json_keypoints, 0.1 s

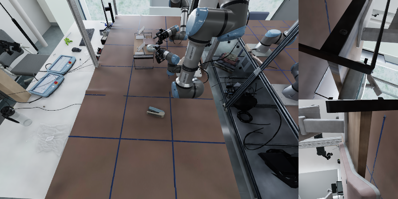R 364 -254 155, 81 56 -18, -21 -2 -98, 71. L 358 -72 179, 60 -77 -21, 34 2 94, 69. Camera 371 1116 1007, 2 -56 -83, -100 -4 0
{"right": {"points": [266.8, -321.9, 176.8, 372.9, -253.5, 199.2, 354.1, -255.3, 110.4]}, "left": {"points": [285.4, 20.8, 203.4, 373.0, -70.9, 220.1, 342.5, -72.4, 137.0]}}

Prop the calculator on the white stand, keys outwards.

{"right": {"points": [279.1, -313.5, 173.0, 385.4, -245.0, 195.3, 366.3, -247.0, 106.3]}, "left": {"points": [295.0, 9.9, 200.2, 382.5, -81.8, 216.9, 352.3, -83.3, 134.1]}}
